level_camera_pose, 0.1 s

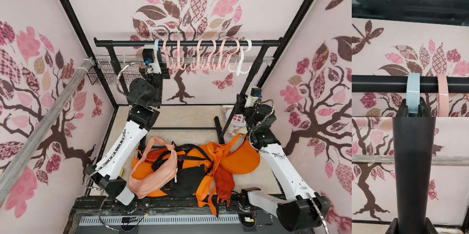R 322 481 524, -7 -4 100, 100 -1 7, 23. L -69 251 507, 5 -51 86, 100 -3 -8, 13. Camera 906, 0 78 63, 100 0 0
R580620381493496600600499507023 L483563377505449586600497492013

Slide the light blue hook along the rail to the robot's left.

R581619381495494600600500505017 L483563377505449586600496492007
